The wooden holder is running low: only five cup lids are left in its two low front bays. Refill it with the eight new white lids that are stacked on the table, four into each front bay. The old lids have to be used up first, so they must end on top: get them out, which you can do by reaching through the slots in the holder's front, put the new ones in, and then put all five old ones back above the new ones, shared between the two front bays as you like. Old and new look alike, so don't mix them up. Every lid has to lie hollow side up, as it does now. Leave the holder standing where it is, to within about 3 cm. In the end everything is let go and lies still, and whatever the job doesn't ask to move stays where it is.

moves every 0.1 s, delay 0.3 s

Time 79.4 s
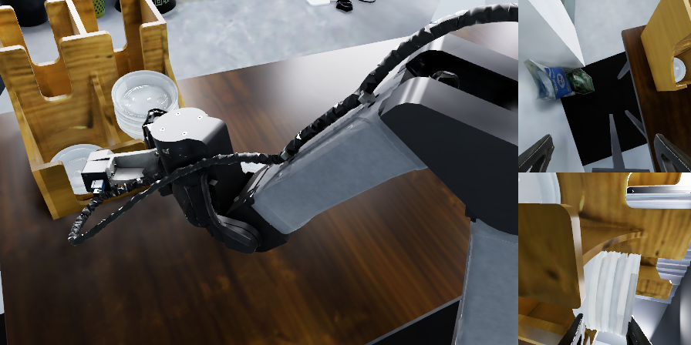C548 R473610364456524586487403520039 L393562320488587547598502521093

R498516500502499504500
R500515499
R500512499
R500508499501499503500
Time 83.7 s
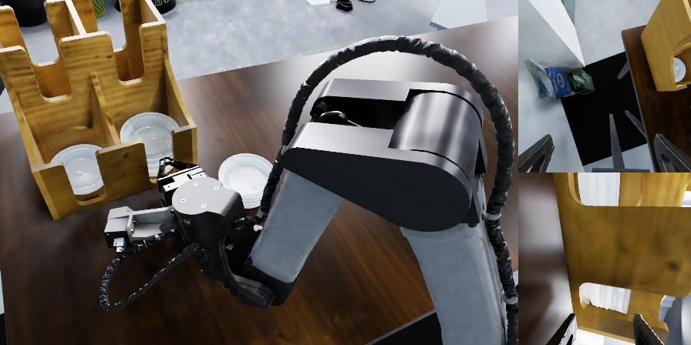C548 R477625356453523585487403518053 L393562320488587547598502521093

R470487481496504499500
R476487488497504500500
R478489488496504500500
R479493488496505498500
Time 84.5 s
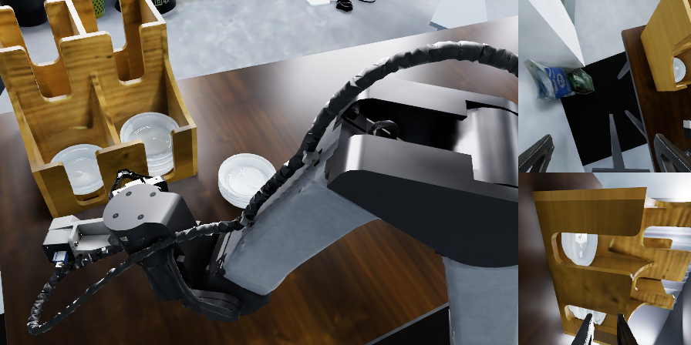C548 R463615344452525584487403521024 L393562320488587547598502521093

R493513502498504497500
R491509503498503499500
R493506504499503500500
R495503506499503501500
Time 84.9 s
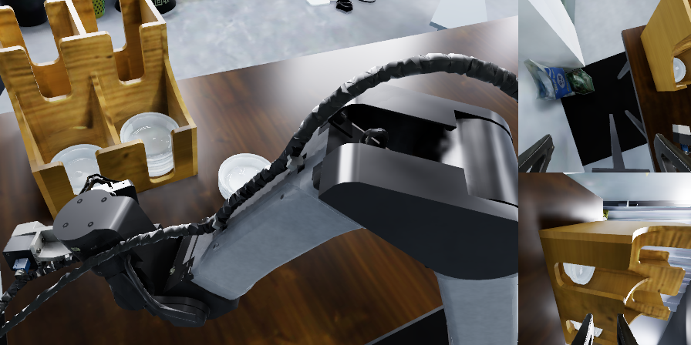C548 R456616341453527584486404524024 L393562320488587547598502521093

R495502507500503502500
R496501506500503502500
R496500506500502502500
R495498508500502503500
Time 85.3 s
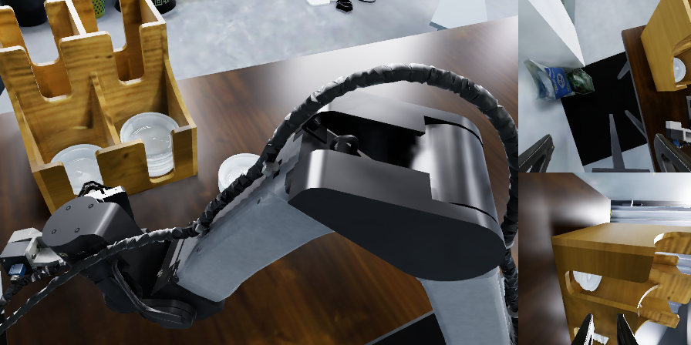C548 R454620341454529584484404525024 L393562320488587547598502521093

R495496508500502504500
R495495508500502504500
R495495507500502503500
R495494506500502503500
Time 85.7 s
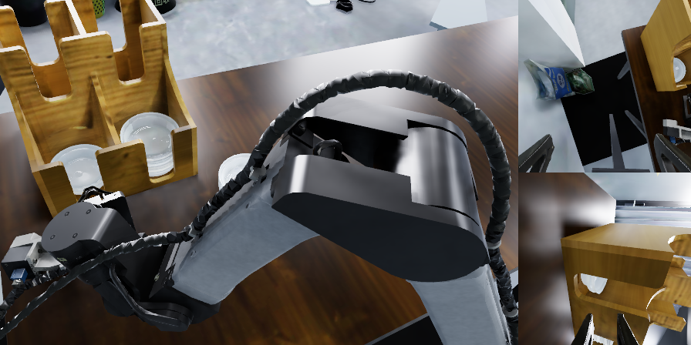C548 R454622342454530584482405525024 L393562320488587547598502521093

R495493505500501503500
R497494505500501503500
R497494505500501503500
R497494505500502503500
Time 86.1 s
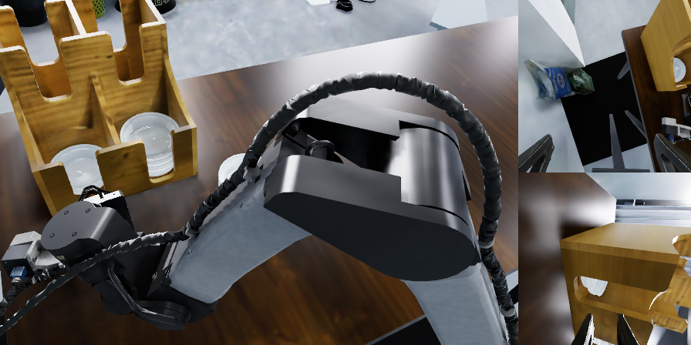C548 R453623343455530584483405525024 L393562320488587547598502521093

R498494504
R498495504
R498494504
R498494504
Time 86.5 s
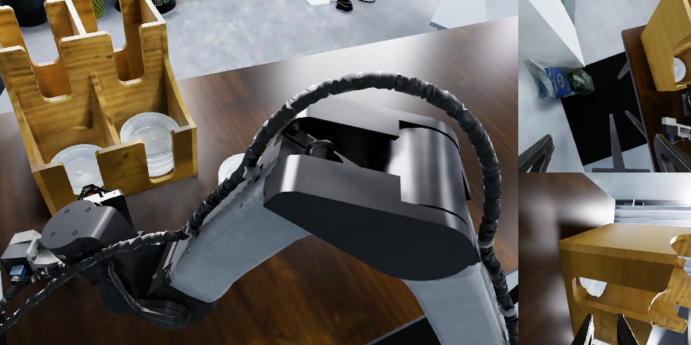C548 R453623343454530584484405525024 L393562320488587547598502521093

R498494504
R498494504
R498494504
R498495504
R499497504
R501499503
R502501502
R502501501
R502501501
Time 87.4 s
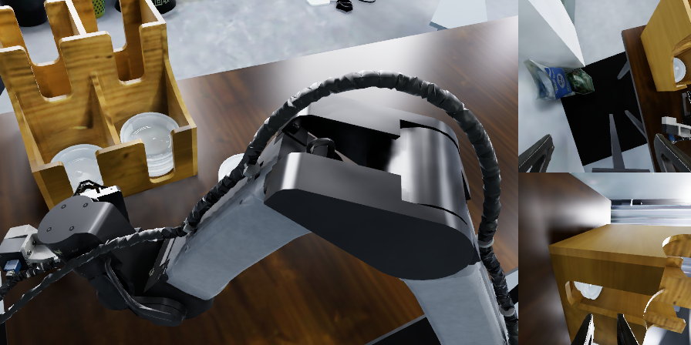C548 R452621343454529584486404525024 L393562320488587547598502521093

R502501501
R502501501
R502501501
R502501501
R502501501
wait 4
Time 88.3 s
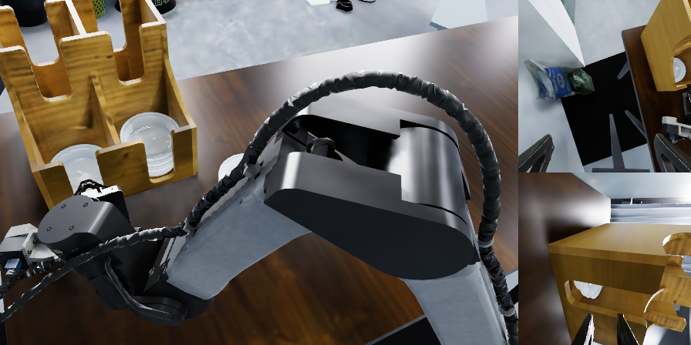C548 R452621344455529584486404525024 L393562320488587547598502521093

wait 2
R498504505
R496508509499500500500
R493511515
R490511517498499501500
R490507511498497501500
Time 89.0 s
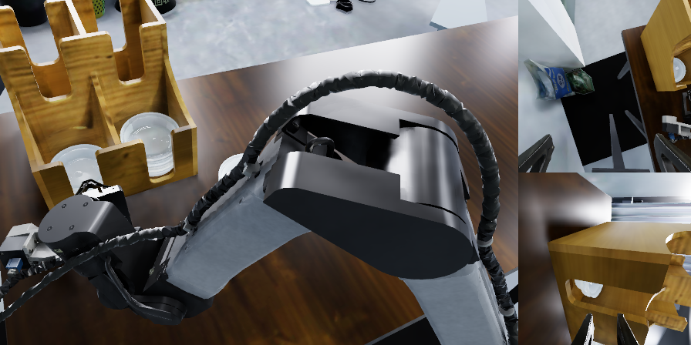C548 R453622345456529585486404525023 L393562320488587547598502521093

R490507506499496501500
R490509502499496501500
R491509501500497501500
R492508500500497501500
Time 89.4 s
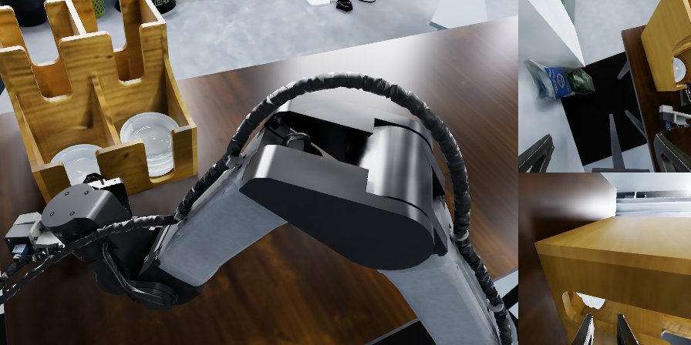C548 R452626350458530586486405527023 L393562320488587547598502521093

R493506499500497502500
R493504499500497502500
R493503499501497503500
R494505499501497502500
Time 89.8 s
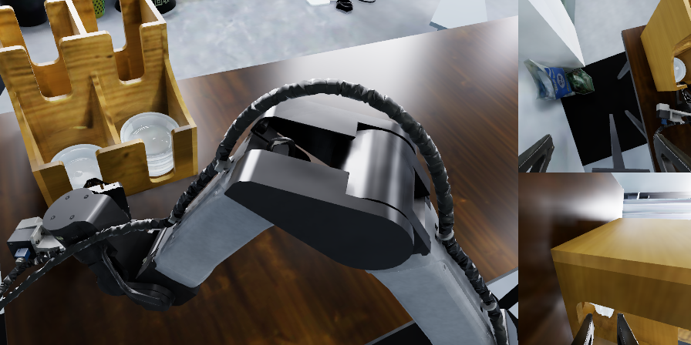C548 R451630351458531585485405528023 L393562320488587547598502521093

R495507499500497502500
R496509499
R497508499
R498508499
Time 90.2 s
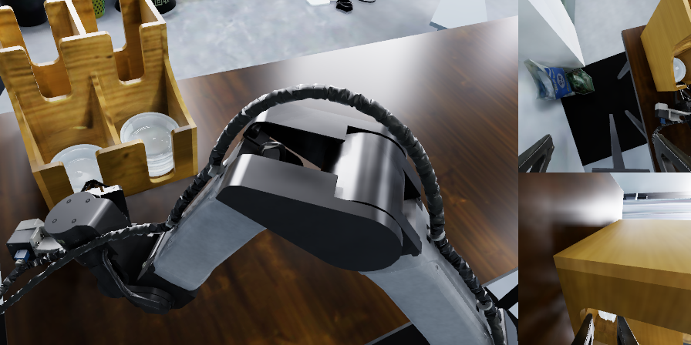C548 R450631351457530585487405527023 L393562320488587547598502521093

R498508498500498498500
R498507499500498498500
R499507499500498497500
R499507498499497497500
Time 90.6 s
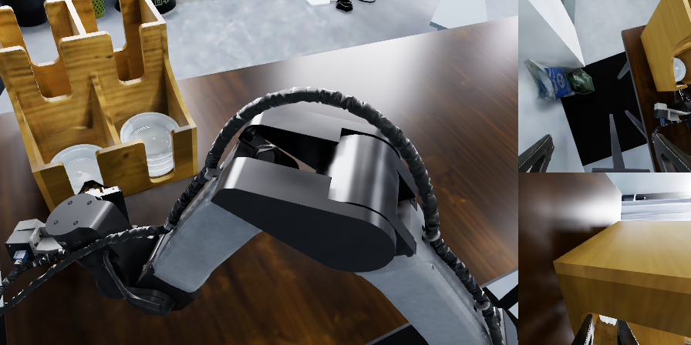C548 R450631351456529585489404527023 L393562320488587547598502521093

R499507498499497497500
R499507498499497497500
R499508498499497497500
R499507498499497497500
R500507499500498497500
R500507499500498497500
R500507499500498497500
R500507499500498497500
R500507499499498497500
R500507499499498498500
R500507499
R501507499
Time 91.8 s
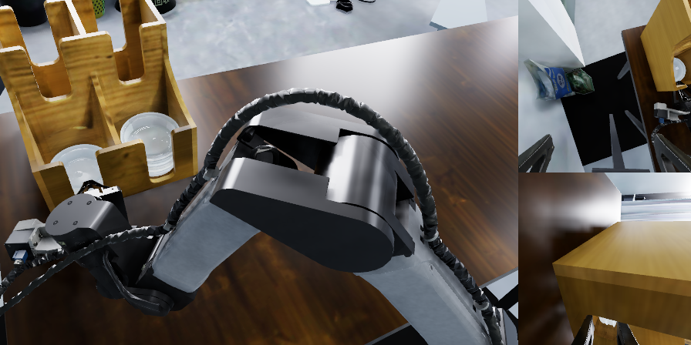C548 R449631351456529585489404526023 L393562320488587547598502521093

R500507498
R501507498
R501507498
R501507498
R501507498
R501507498
R501507498
R500507499
R500507500
R499507502
R498507504
R498507505
R498507505500500497500
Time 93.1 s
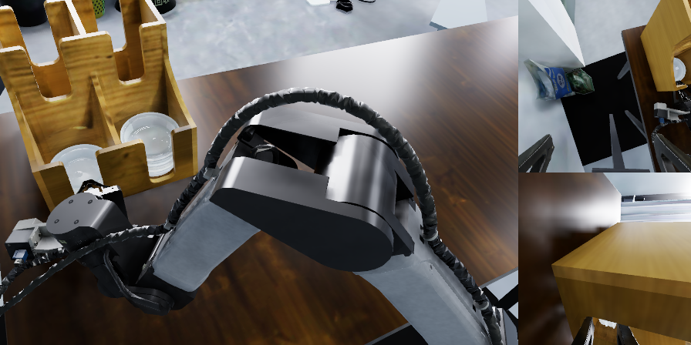C548 R449631352455528585489404526023 L393562320488587547598502521093

R499505505500500497500
R500503505500500496500
R501501505500500496495
R501500505499501497495
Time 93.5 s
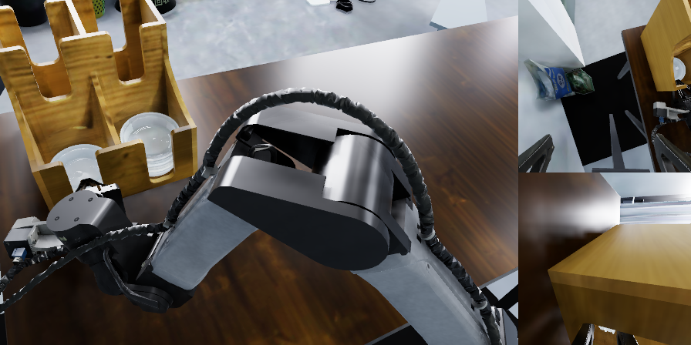C548 R448631352454528584490404526023 L393562320488587547598502521093

R501500505500501497494
R501498505500501498494
R501498505500501498494
R500498504500501499495
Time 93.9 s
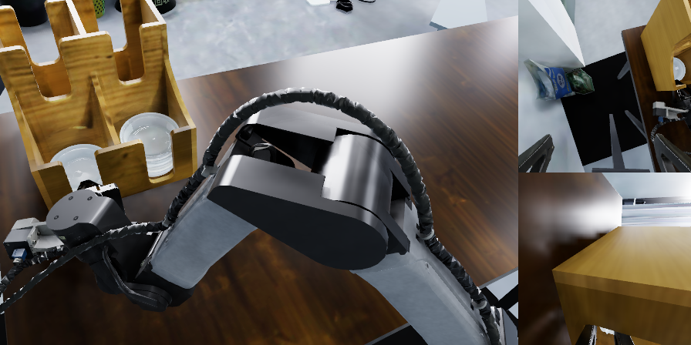C548 R448632352454529584488404527018 L393562320488587547598502521093

R500498503500501499495
R500497502500501499495
R500497502
R500497502
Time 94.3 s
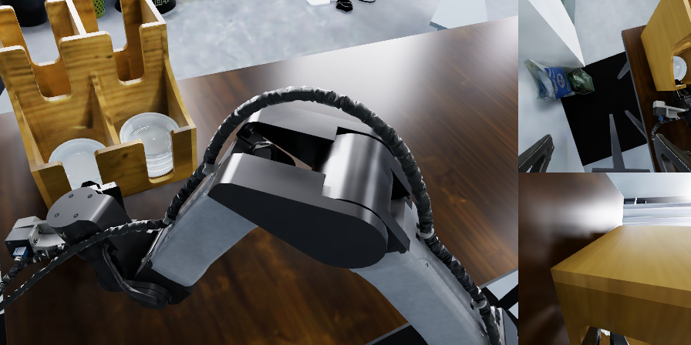C548 R448632353454530584487405527011 L393562320488587547598502521093

R500497502500501499507
R501493501
R502490500
R502478499
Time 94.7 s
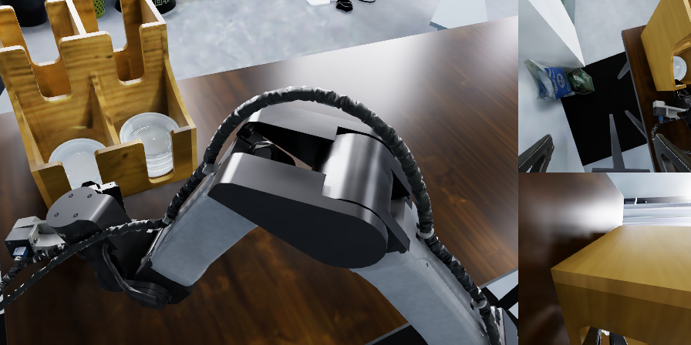C548 R448632353454530584487405527010 L393562320488587547598502521093

R502468498
R502450498
R500432498501501503500
R499419499502501505500
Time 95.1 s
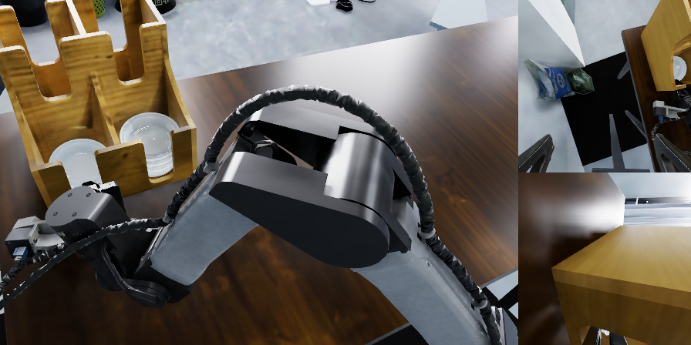C548 R448632353455531583485405528010 L393562320488587547598502521093

R498416500502501506500
R498421499502502505500
R500428498502502504500
R506442489502502503500
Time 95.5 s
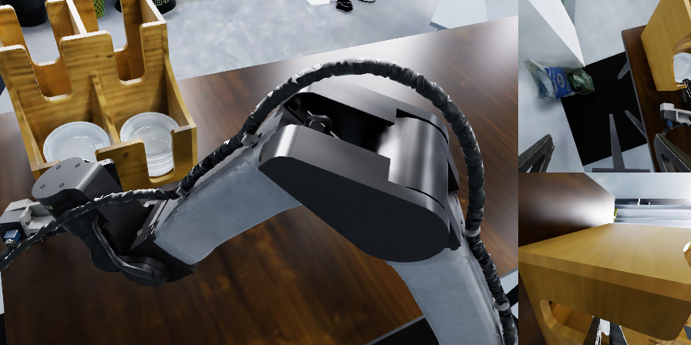C548 R449622352455534583481406529010 L393562320488587547598502521093

R511452480502502503500
R518463471502502504500
R522471460502502505500
R522477462502502505500
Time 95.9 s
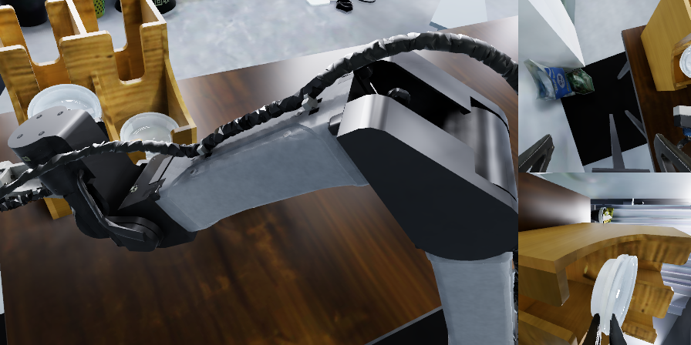C548 R449604352455533583482406528010 L393562320488587547598502521093

R528479470501504506500
R535479477501506507500
R532478484502507507500
R534479492502508507500
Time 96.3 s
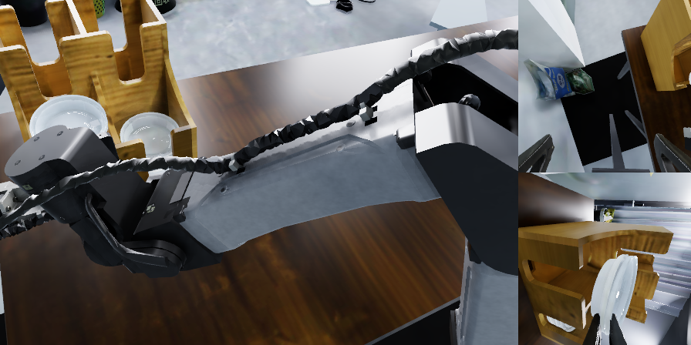C548 R454601343455534582480406528010 L393562320488587547598502521093

R537481498501508507500
R542486502501509506500
R544485505501509506500
R545486508501510506500
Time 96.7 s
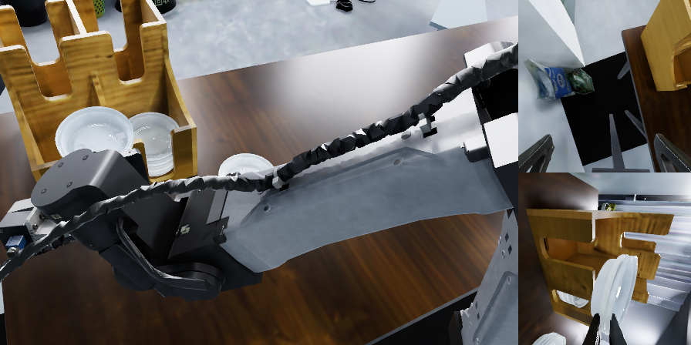C548 R464601337458535584480406529010 L393562320488587547598502521093

R546488511501510506500
R547488512501511506500
R547489511501510506500
R540489509502509506500
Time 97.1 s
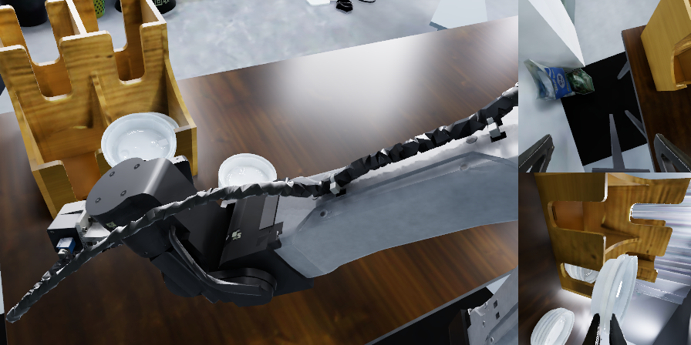C548 R475602338463536585481407531010 L393562320488587547598502521093

R540490509502509505500
R541491510502509505500
R533490508502508505500
R532491507502508505500
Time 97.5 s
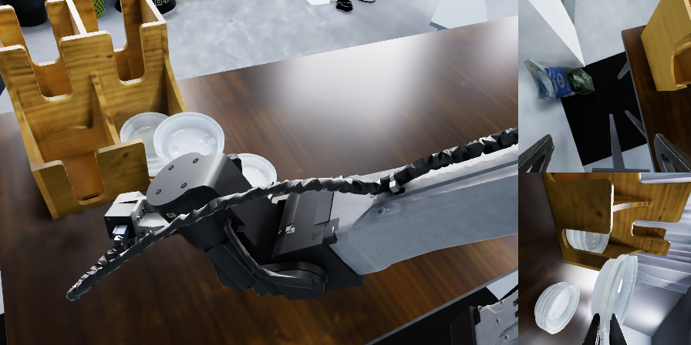C548 R491603341470538588483408534010 L393562320488587547598502521093

R530492507501507505500
R526492506502506504500
R522496506502505505500
R516499504502504505500
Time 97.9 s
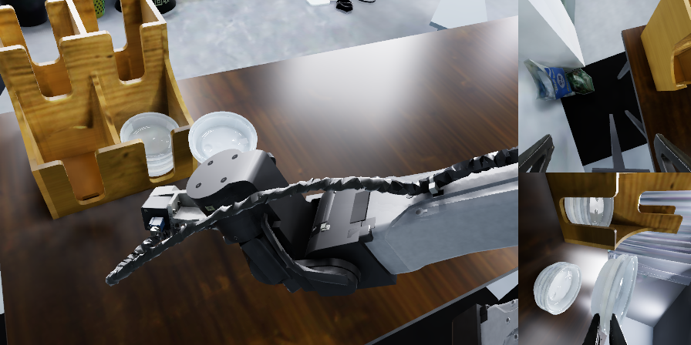C548 R501604344476538589485408536010 L393562320488587547598502521093

R514500504502503505500
R508498505502502506500
R503496505503501508500
R500495504503501507500
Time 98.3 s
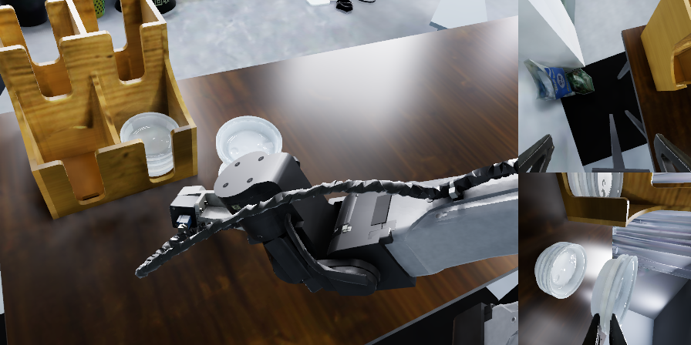C548 R509608346482540590485409538010 L393562320488587547598502521093

R499496503503500506500
R497497503503500505500
R498498503503500505500
R498498503503500505500
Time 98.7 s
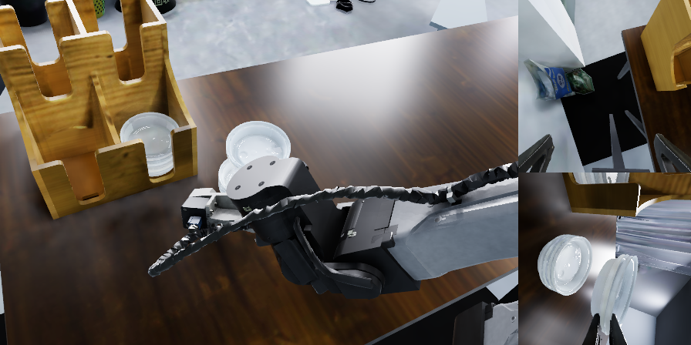C548 R512610347483540590487409538010 L393562320488587547598502521093

R498497502503500505500
R497495502503500505500
R497493502503500505500
R498491502503500504500
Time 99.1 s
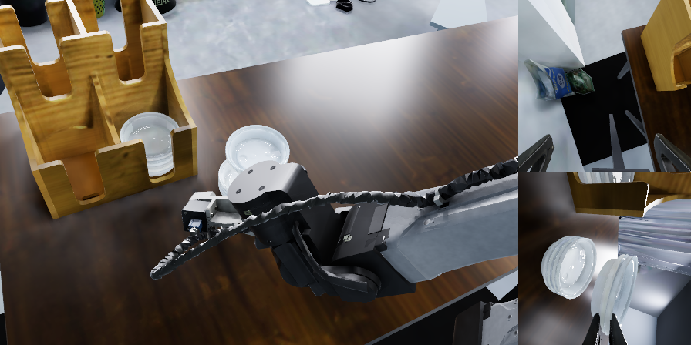C548 R512613348483540590487409538010 L393562320488587547598502521093

R498491501503500504500
R499491501503500504500
R499491501503501504500
R499492501503501504500
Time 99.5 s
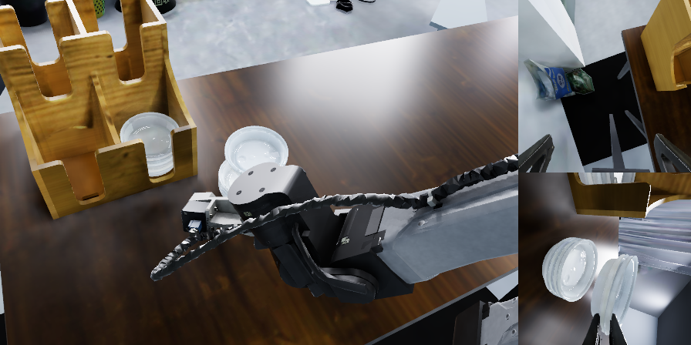C548 R511614348482540590488408538010 L393562320488587547598502521093

R499491501503501504500
R499491501503501504500
R499491501503501504500
R499491501503501504500
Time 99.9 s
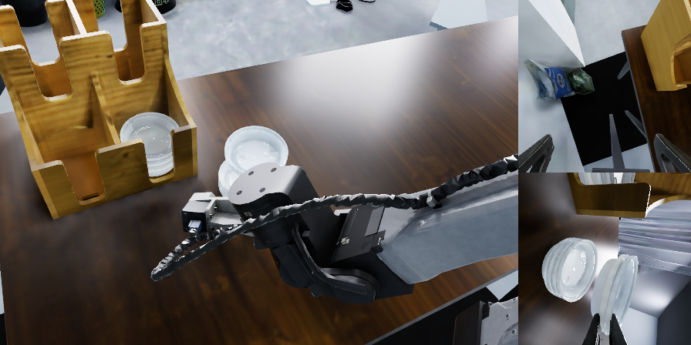C548 R511614348482540590488408538010 L393562320488587547598502521093

R499491501503501504500
R499491501503501504500
R499490501503501504500
R499491500503501503500
R500493500502501502500
R501493500502501502500
R501493500502501502500
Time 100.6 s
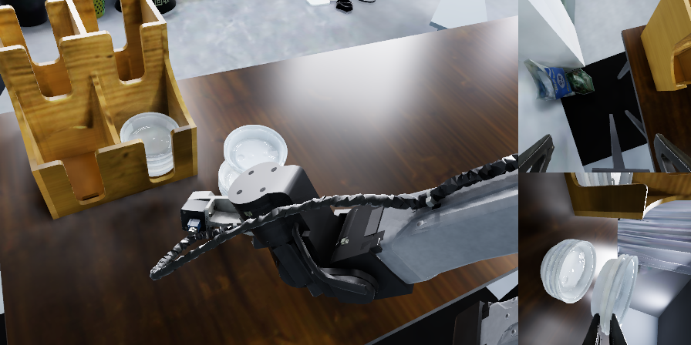C548 R511613348482539590489408538010 L393562320488587547598502521093

R501493500
R501493500
R501493500
R501493500502501502500
R501493500
R501494500
R501494500
R501494500
R500497501498501501500
R499501502494501500500
R496509505486500498500
R493513507480500498500
R491518506478500498500
R493526501478499496500
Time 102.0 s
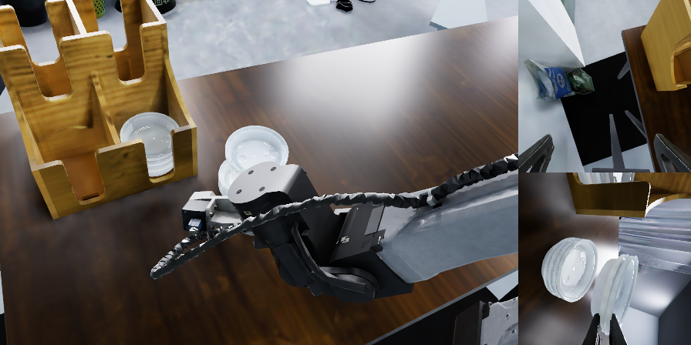C548 R511614349483541589489409540010 L393562320488587547598502521093

R497530496483498496500
R499528495488498497500
R499520497493499499500
R498515501495499500500
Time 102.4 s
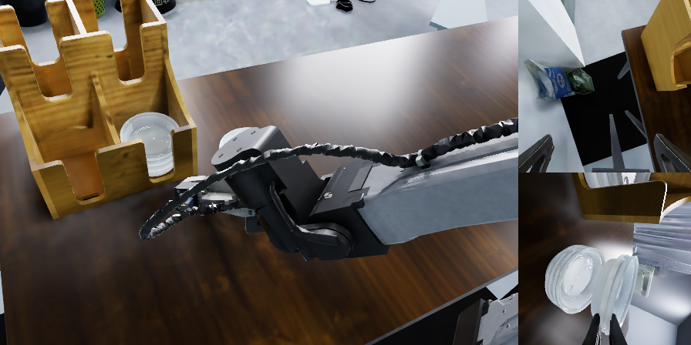C548 R509617352484555582488417554010 L393562320488587547598502521093

R498510504496500501500
R497507506
R496505507
R495503508
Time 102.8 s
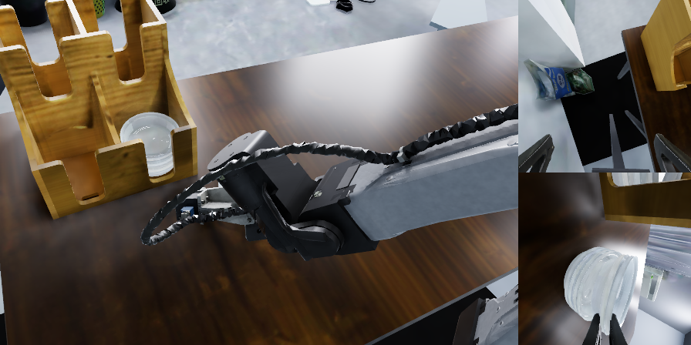C548 R509622352485561578486421559010 L393562320488587547598502521093

R495504505501498501500
R494505502504498501500
R495507500507498501500
R498509498508499501500
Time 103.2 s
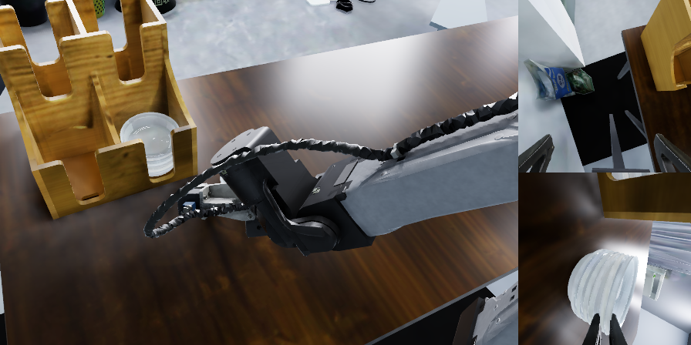C548 R510623354486561578488421560010 L393562320488587547598502521093

R498508497508499500500
R498507496508499500500
R498505497505499500500
R498504498503499499500
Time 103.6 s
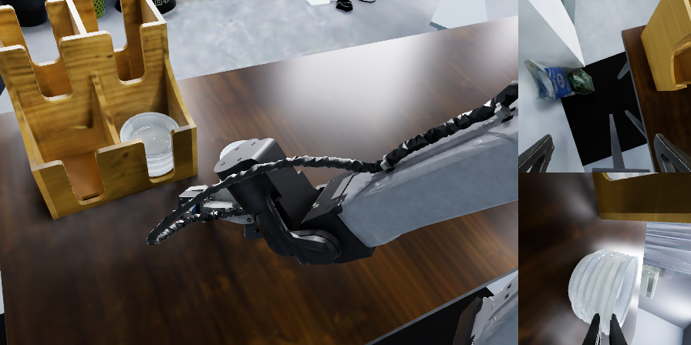C548 R509625355484555582490417554010 L393562320488587547598502521093

R498502499501499499514
R498501499500499498509
R498501498
R499503497
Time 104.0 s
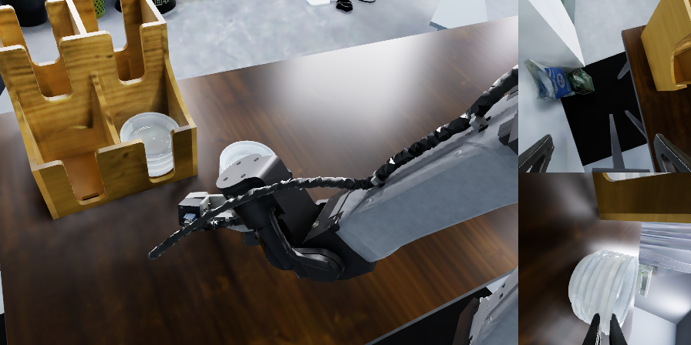C548 R509625354483551585491414550013 L393562320488587547598502521093

R499500493
R500497489
R502495483500499498500
R503493482501499499500
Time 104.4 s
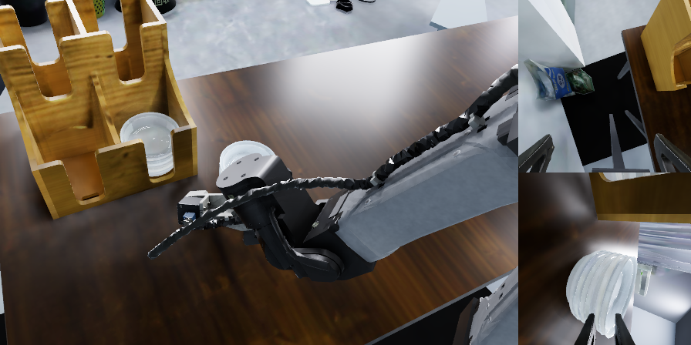C548 R509625354483550585491413549020 L393562320488587547598502521093

R505496485
R505501489504501500540
R505505491506502501540
R504506491508501502530
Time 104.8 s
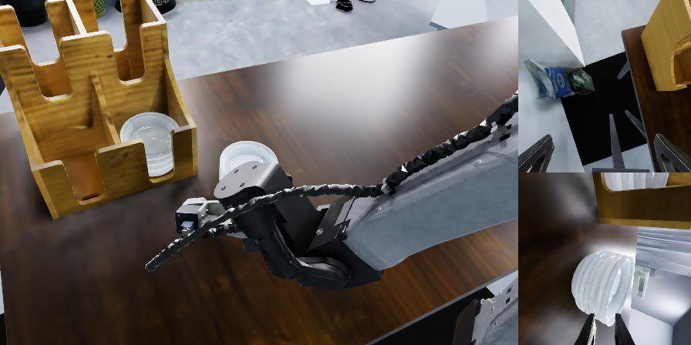C548 R509623350482549585489413548020 L393562320488587547598502521093

R501504493509501503511
R499502495510501503506
R497499495511501504500
R497498497509501503500
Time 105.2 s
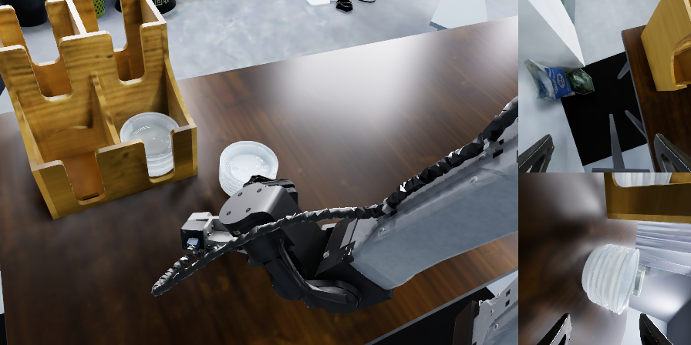C548 R511626347482546587488411544066 L393562320488587547598502521093

R497495499507501503500
R497493501505501503500
R498495500503500502500
hold
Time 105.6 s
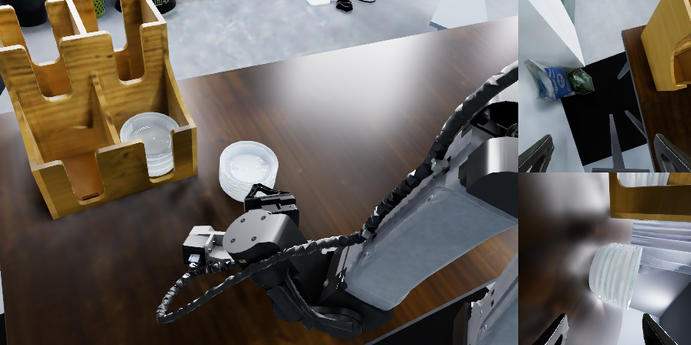C548 R511627345482539590490408537069 L393562320488587547598502521093

R500502498
R499502498
R499502498
R499502498
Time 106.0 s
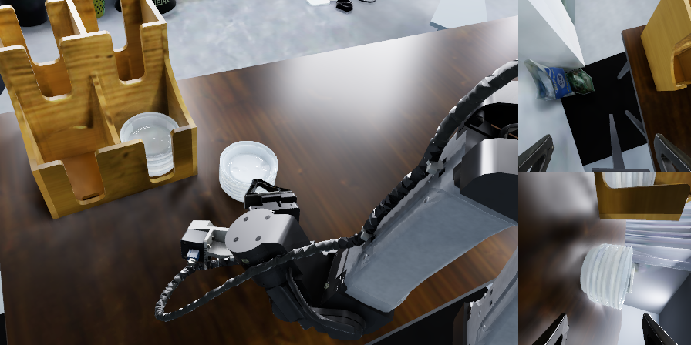C548 R511626346481535592493406535069 L393562320488587547598502521093

R499503498
R499503498
R499503498
R499502498
R500502498
R499502498
R500501499
R500502499
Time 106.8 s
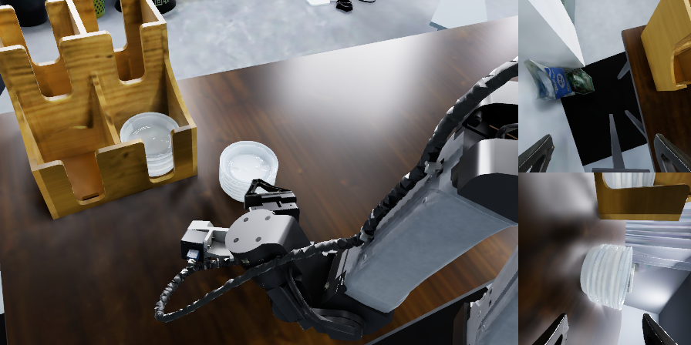C548 R511626346481535592493406534069 L393562320488587547598502521093

hold
R500502499
R500502499
R500502499
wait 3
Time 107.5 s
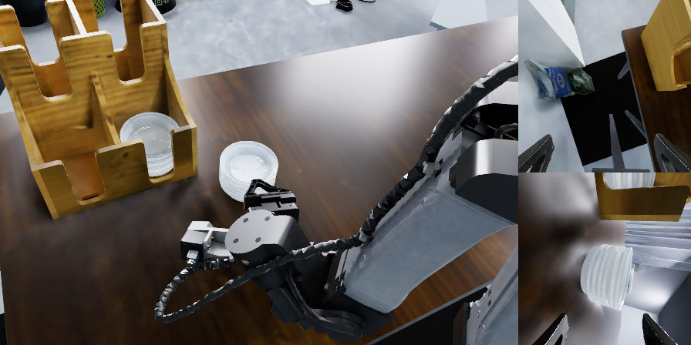C548 R511626346481535592493406534069 L393562320488587547598502521093

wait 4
R500502503
R500505506
R499508510
R498508513
R497507516
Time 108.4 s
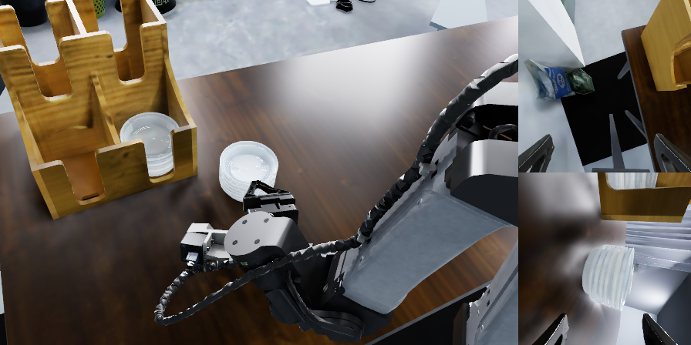C548 R510627346481535592491406534069 L393562320488587547598502521093

R495506516
R493507516
R493507515498498500500
R493507515497497498500
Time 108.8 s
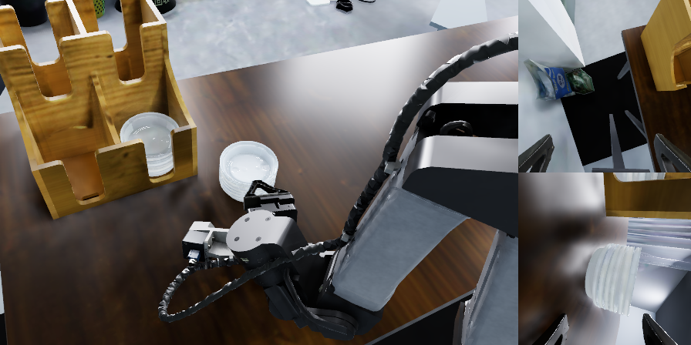C548 R511629348483534592491406533069 L393562320488587547598502521093

R494507514497497498500
R494507513497497498500
R495508512497497498500
R495504507498497498500
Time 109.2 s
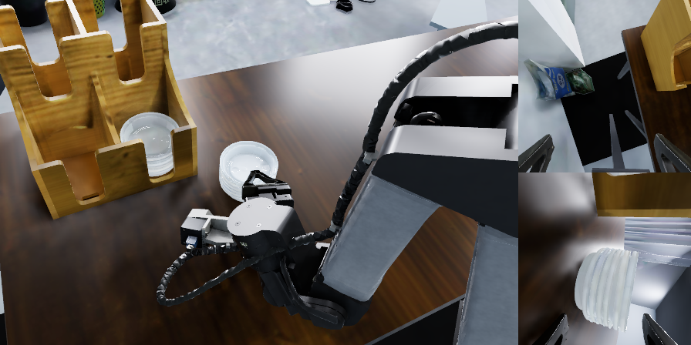C548 R510629354484532593494405531069 L393562320488587547598502521093

R497501503500497499500
R497499501502497499495
R498498500503497500495
R498497500503498501494
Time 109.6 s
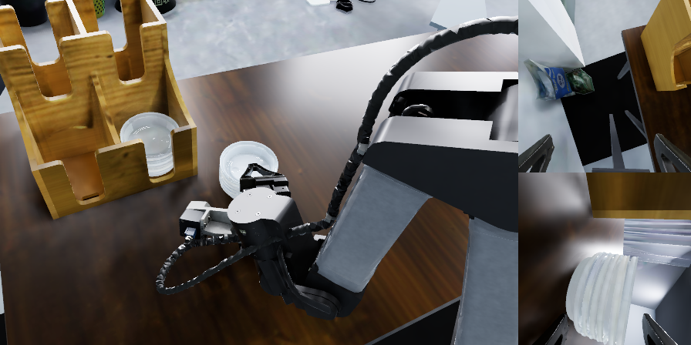C548 R509629356484532593494405531069 L393562320488587547598502521093

R498494501503499502494
R498494502503499502494
R499496501502499502494
R499498501501499501494
